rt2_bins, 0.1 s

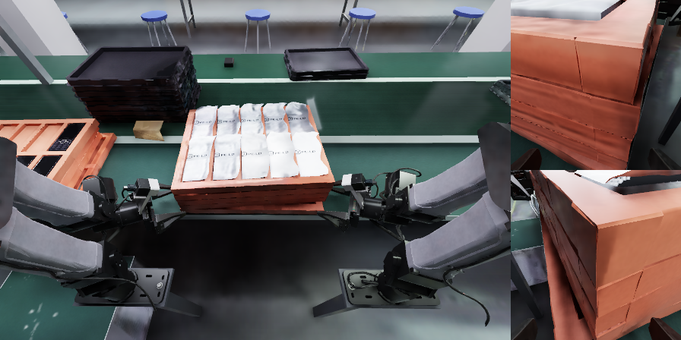R 213 -197 41, 35 90 -24, 93 -36 0, 90. L 206 221 44, 43 -87 -26, -90 -43 -4, 83. Camera -84 -8 561, 61 1 -79, 1 -100 -1

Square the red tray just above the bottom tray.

0 127 128 126 128 128 127 6 128 128 127 128 128 128 23
